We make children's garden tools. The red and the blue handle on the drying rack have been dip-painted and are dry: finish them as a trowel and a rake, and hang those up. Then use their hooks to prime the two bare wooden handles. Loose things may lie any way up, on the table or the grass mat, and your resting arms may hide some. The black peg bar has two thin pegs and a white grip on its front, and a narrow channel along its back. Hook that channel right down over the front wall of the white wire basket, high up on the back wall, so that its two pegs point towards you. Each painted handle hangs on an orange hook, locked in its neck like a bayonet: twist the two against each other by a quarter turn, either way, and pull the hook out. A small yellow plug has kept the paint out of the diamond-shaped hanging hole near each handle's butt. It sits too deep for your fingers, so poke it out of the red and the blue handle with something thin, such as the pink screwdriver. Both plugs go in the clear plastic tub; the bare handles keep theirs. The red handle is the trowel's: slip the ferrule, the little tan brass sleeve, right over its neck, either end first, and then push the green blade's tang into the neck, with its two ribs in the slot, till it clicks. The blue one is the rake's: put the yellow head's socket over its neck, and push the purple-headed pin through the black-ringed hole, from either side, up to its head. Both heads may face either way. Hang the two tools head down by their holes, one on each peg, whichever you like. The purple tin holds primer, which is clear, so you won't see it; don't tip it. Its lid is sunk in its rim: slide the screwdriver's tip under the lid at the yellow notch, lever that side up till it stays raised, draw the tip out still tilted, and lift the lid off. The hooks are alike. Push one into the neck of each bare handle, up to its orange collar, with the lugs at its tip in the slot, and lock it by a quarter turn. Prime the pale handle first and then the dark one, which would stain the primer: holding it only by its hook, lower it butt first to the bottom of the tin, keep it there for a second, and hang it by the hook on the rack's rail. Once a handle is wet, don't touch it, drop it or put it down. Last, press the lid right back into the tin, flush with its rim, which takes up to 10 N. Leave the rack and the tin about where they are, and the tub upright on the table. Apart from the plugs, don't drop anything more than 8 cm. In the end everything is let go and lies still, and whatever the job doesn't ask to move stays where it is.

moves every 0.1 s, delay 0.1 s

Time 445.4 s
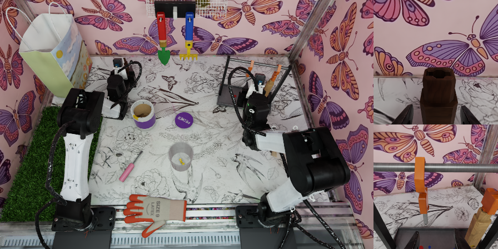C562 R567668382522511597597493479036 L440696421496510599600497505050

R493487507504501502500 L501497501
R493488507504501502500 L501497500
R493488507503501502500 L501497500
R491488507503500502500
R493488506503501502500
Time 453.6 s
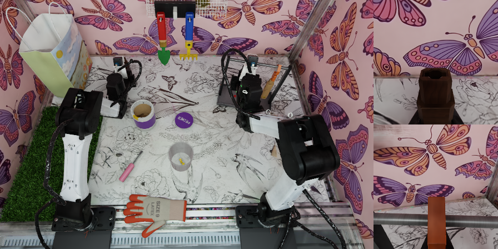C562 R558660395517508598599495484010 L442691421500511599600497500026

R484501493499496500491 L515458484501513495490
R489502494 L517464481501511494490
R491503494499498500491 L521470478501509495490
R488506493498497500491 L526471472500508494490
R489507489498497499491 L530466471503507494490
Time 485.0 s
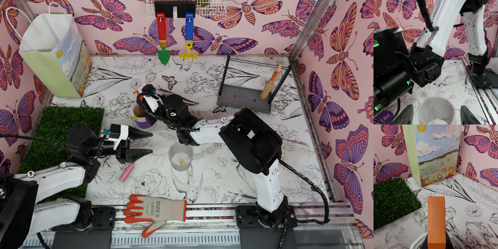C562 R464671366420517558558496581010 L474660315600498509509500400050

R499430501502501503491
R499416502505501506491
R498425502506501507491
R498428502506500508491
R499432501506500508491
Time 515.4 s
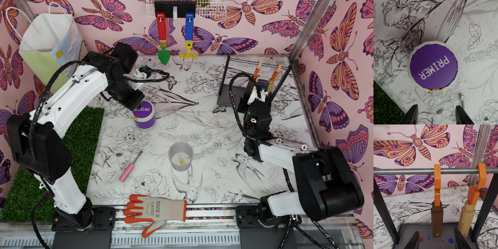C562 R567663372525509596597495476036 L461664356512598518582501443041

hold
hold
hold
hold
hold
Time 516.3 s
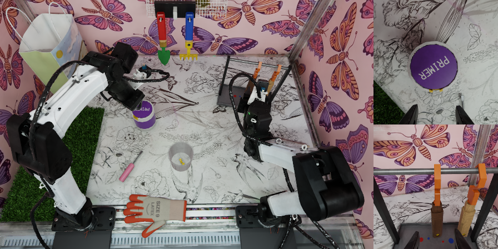C562 R567663372525509596597495476036 L461664356512598518582501443041

done
